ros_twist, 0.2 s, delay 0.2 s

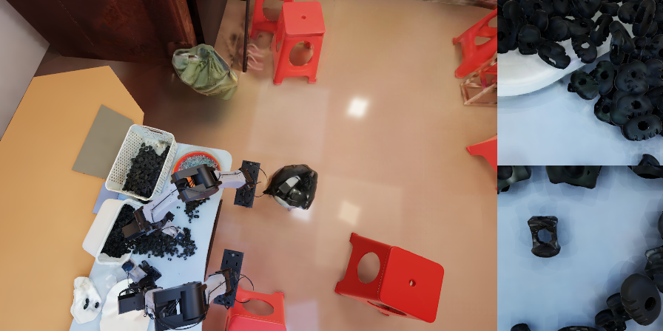R 315 33 6, 7 -5 -100, 44 90 -2, 33. L 356 219 10, 57 -48 -67, -65 -76 -1, 22. Camera -53 49 1115, 5 -29 -96, -98 -19 0

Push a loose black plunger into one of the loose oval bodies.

right_twist: {linear: {x: -0.002, y: -0.001, z: 0.001}, angular: {x: 0.00, y: 0.00, z: 0.00}}
right_gripper: {position: 0.032}
left_twist: {linear: {x: 0.003, y: -0.001, z: 0.008}, angular: {x: 0.01, y: -0.04, z: -0.02}}
left_gripper: {position: 0.022}
